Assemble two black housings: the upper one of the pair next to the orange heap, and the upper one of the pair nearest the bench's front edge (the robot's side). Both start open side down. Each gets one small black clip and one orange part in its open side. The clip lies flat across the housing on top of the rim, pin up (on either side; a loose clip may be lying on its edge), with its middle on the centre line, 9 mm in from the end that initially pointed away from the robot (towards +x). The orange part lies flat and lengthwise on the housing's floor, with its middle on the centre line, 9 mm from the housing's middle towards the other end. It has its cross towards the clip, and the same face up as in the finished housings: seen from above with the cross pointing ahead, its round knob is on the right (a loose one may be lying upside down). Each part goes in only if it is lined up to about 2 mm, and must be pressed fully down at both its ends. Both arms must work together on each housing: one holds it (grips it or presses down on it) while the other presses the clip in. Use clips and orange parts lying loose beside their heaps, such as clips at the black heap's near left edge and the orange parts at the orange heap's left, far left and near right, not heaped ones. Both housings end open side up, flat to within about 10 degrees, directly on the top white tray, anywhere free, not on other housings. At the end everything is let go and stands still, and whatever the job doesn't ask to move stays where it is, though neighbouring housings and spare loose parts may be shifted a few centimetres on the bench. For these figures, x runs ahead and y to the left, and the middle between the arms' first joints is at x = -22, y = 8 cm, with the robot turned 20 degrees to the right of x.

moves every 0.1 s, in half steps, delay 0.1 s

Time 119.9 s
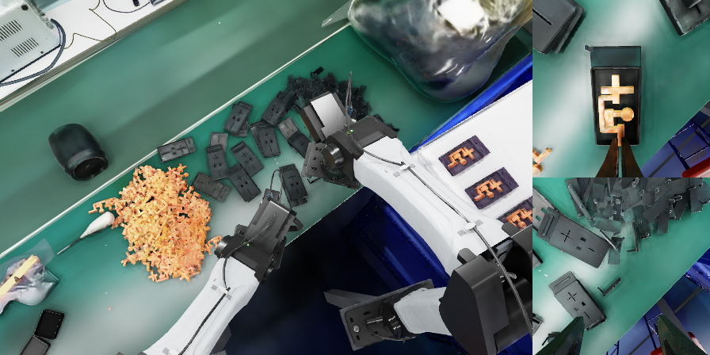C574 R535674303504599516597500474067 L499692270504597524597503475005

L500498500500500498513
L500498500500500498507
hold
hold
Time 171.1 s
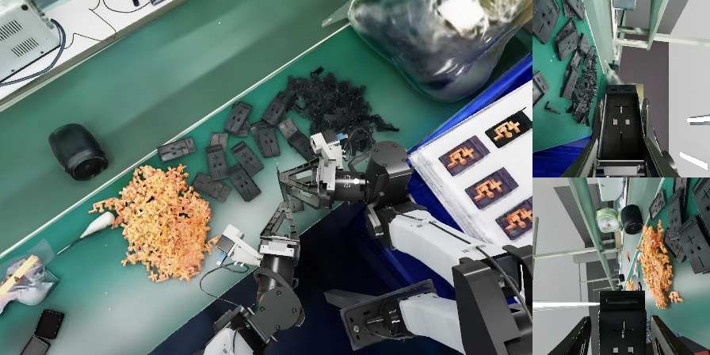C574 R510656291401513510512599489055 L511657281513511598490401513040

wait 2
R513498499
R525498498
R542496497499504496500
R551494493498502491500
R540496497498510475500 L497506497502502511490
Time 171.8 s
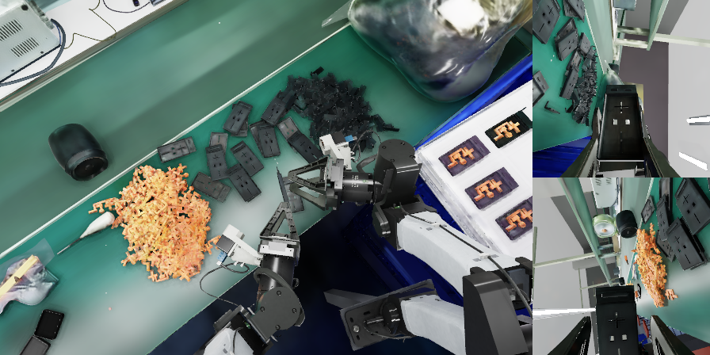C574 R515658292402517513515597480055 L511657281513511598490401513040

R523498505502514464500 L493514494501506521490
R514506518505522452471 L490530490501512539490
R516520528498528444471 L487544485500514551490
R516530528492532439486 L486554482500518564490
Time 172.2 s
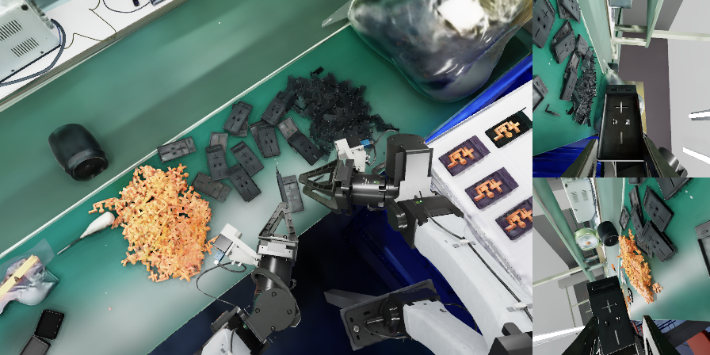C574 R520657291409537519531590470034 L510657281515510598497401510040

R519534531488536438500 L486558482500520572490
R524534530486538437500 L486560480501522576490
R528534531481542438500 L488558481503524577490
R530534531479544438500 L487560478502526579490
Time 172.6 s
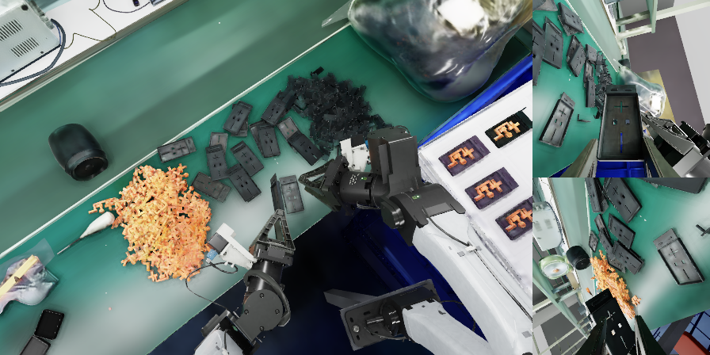C574 R521660293429565525552574457027 L507664279520514597528404508040

R532538532477546437500 L487558478502526579490
R533542528476548435500 L487558478502526579490
R533540528478548435500 L487556478502526579490
R534536528480548436500 L485558478504526579490
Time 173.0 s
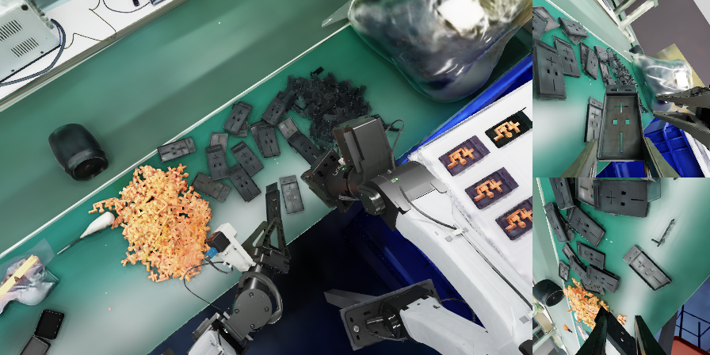C574 R523664295458587524564548440027 L504671277525521595560420502040

R534534528482548436500 L485556478505526577490
R533534528482548436500 L483558476502526579490
R531534526484546437500 L483554476503524577490
R529554525489540448500 L483554478505524577490
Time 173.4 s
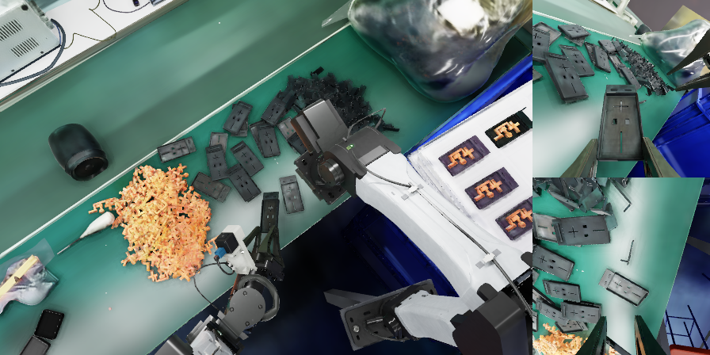C574 R526668298494599515562516423027 L502677274527528592584446492040

R528572523495534458500 L479560477503524577490
R526582512496524472500 L478552479504522571490
R521582507498514481500 L482542481504520563490
R516560500499508487500 L483536484502518554490
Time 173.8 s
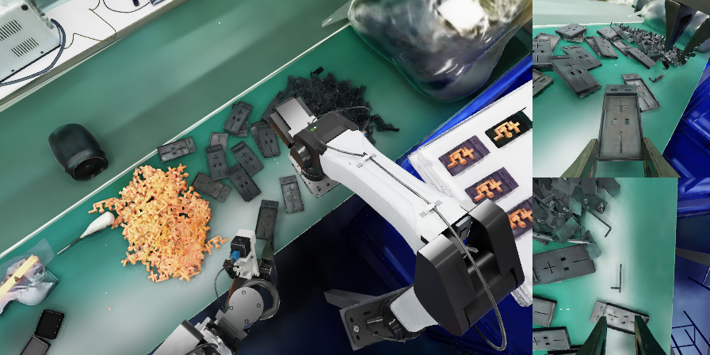C574 R528677302513598512552503415027 L500684272526535590596477481040

R524548485493506486500 L483532486501514548490
R521536482494506488500 L487526487501510533490
R518532486494506490500 L489522487499506522490
R518530484494504490500 L490516490499504514490
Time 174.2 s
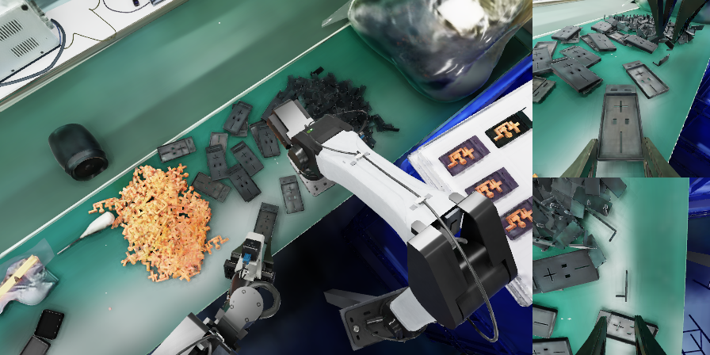C574 R528680303514598513551504414027 L499687271525538589597495475040

R518530484494504490500 L492512490498502510490
R515526487496504493500 L492512490496502507490
R508516492497502495500 L492512492496502507490
R503506497 L494508492497500505490
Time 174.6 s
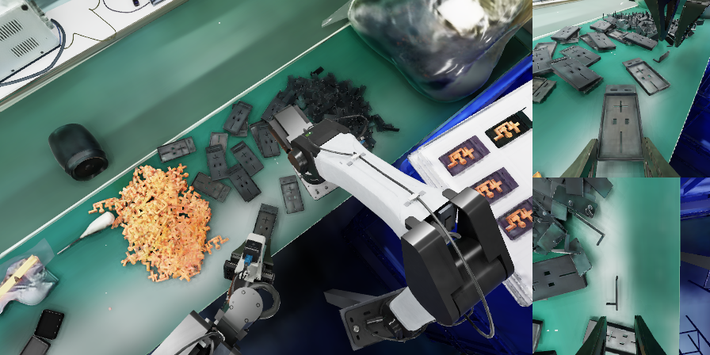C574 R530684301518598510550500413027 L499688271525539589596498474040

L495506497
hold
hold
hold
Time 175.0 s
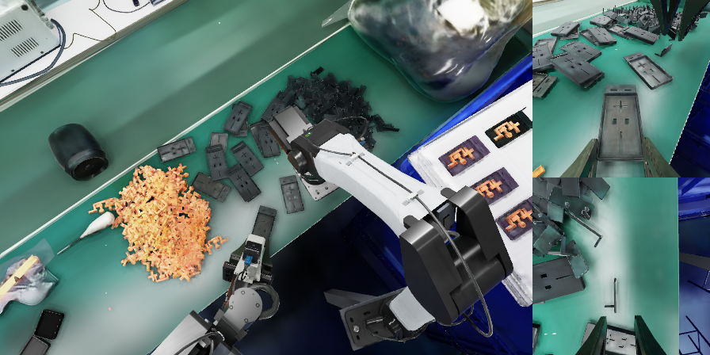C574 R530684301518598510549500413027 L498689270524541588596500473040

R505508503 L500502500
R510516509 L502508500
R516524510498502500500 L502514500
R520528511 L500520500
R517526508 L500518500502500500490
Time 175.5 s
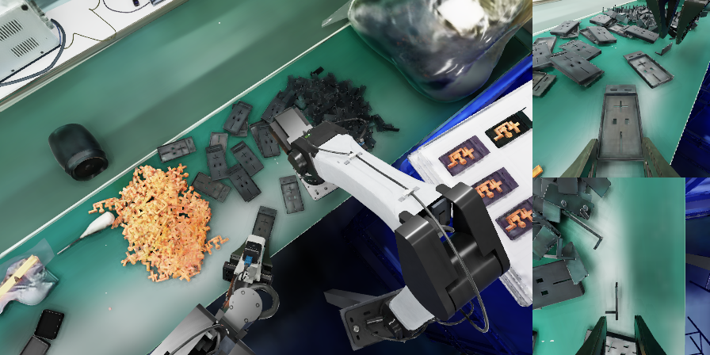C574 R531687302518598510549500413027 L498690270524541588596500473040

R511520505 L502516500
R508516502 L502514500
R506512501 L500514500
R506508501 L500514500
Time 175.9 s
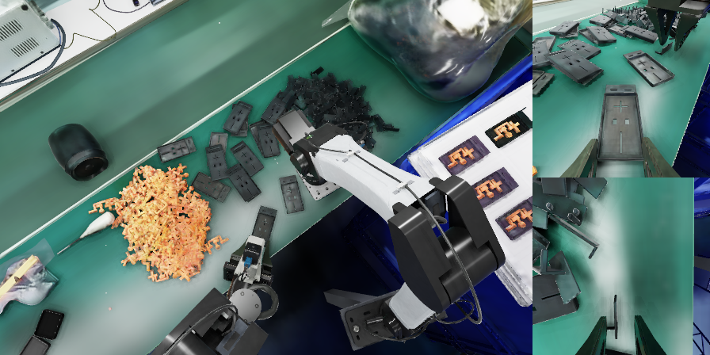C574 R532691303518598510548500412027 L498691270525538589596499473040

R506504501 L500516498
R505500503 L500516498
R505500503 L500514498
R505500503 L500514498
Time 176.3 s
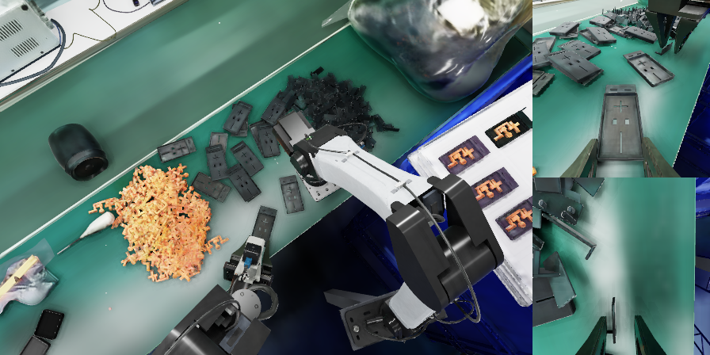C574 R532691302519598510548499412027 L498691270525538589596499473040

R505500503 L500514498
R503500503 L500514500
L498514500
L498512500
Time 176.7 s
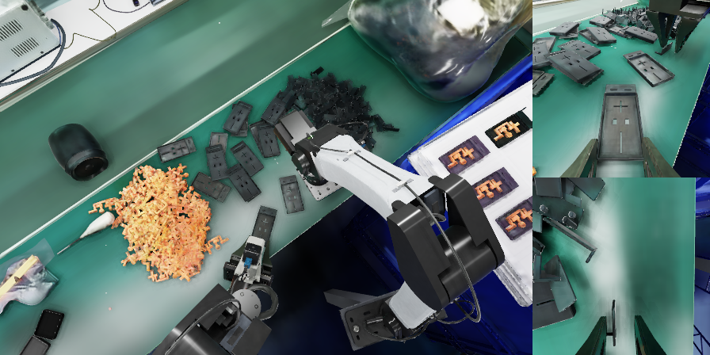C574 R533691303519598510549499413027 L498691270525538589596499473040

L500512500
L500512500
L498512500
L498512500
L498512500
L498512500
L498510500
L498510500
L498510500
R500498498 L498508500
R503494495 L500500500500500498490
R507492489
R507490485
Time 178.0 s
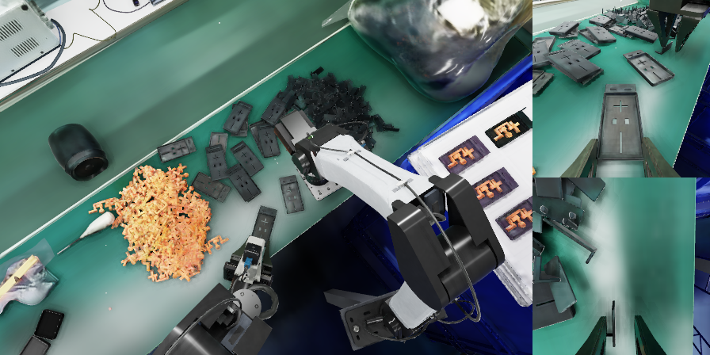C574 R533692303519598509549499413027 L499692270525538589596500473040

R508484483
R508476483
R508470483505500503500
R506468483505500503500
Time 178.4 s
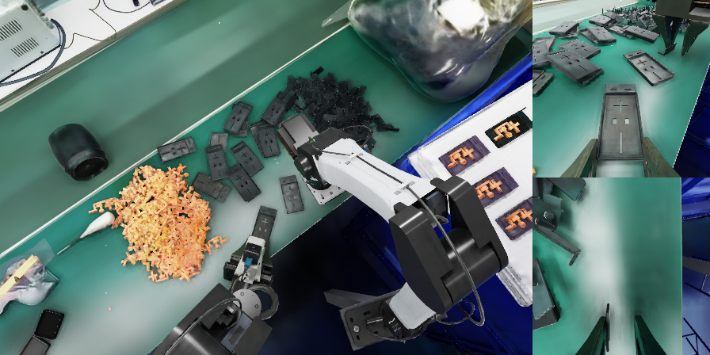C574 R535692300520598508549497413027 L499692270525538589596500473040

R494468492
R484468500
R478468507
R467464517507500506500
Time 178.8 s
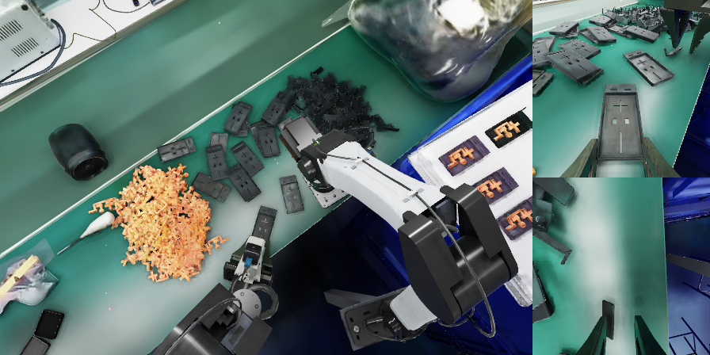C574 R536690298520598507549496413027 L499692270525538589596500473040

R472470516507500506500
R479478510505500503500
R485484505
R485484505
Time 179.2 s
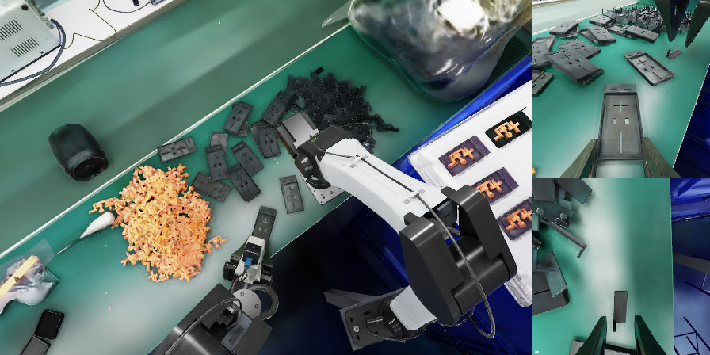C574 R534688300519598509549498413027 L499692270525538589596500473040

R485484505
R485484505
R488488506
R495492503
R498494501
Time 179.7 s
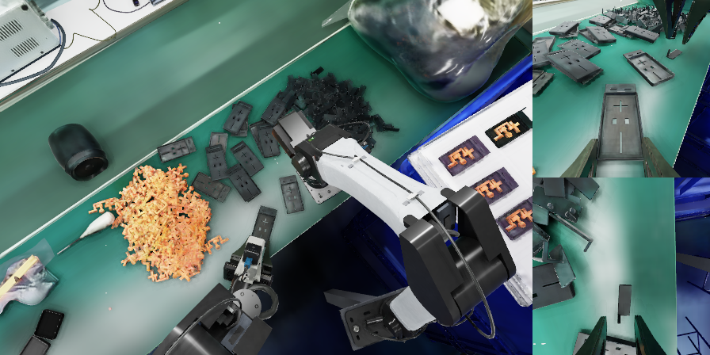C574 R532686300518598510549500413027 L499692270525538589596500473040

R498496501
R498496501
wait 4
R504508499500504500500
R507518497500508500500
R512524494500510500500
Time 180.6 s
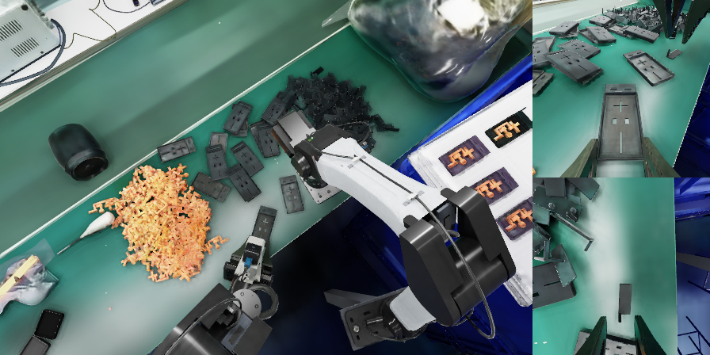C574 R532686300518598510548500413027 L499692270525538589596500473040

R514528491498510500500
R517532488497506497500
R517534488495504497500
R517536488495504497500
